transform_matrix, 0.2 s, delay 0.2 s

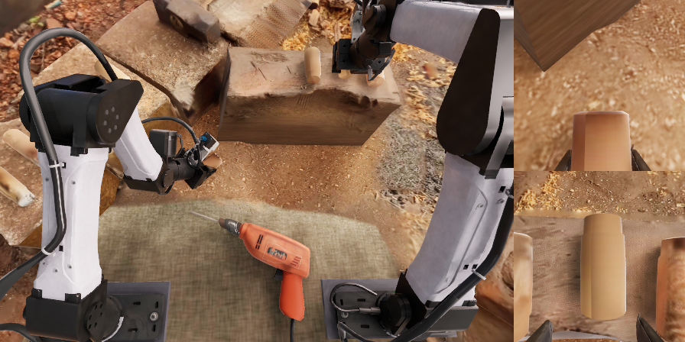R 537 -243 241, 42 -3 -91, -3 -100 2, 62. L 365 124 28, 40 -51 -76, -75 -66 6, 41. Camera 64 -5 768, 36 -2 -93, -1 -100 2
right matrix: 0.907 -0.035 0.419 0.537 -0.024 -0.999 -0.030 -0.243 0.420 0.017 -0.907 0.241; gripper: 0.062
left matrix: 0.537 -0.745 0.396 0.365 -0.545 -0.664 -0.511 0.124 0.644 0.058 -0.763 0.028; gripper: 0.041

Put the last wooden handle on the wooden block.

right matrix: 0.883 -0.032 0.468 0.487 -0.025 -0.999 -0.020 -0.267 0.469 0.006 -0.883 0.335; gripper: 0.068
left matrix: 0.588 -0.658 0.470 0.367 -0.484 -0.752 -0.447 0.134 0.648 0.035 -0.761 0.154; gripper: 0.025
